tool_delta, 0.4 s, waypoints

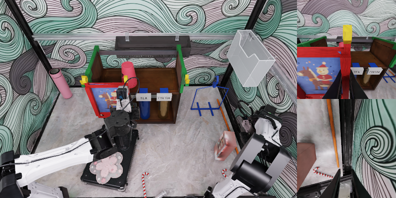R 476 762 363, 25 97 1, 97 -25 0, 26. L -88 507 448, 1 1 100, 100 -1 -1, 17. Camera 880, -1 76 65, 100 1 0

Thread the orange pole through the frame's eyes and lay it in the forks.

R508482552514502500501 L500500500500500500483
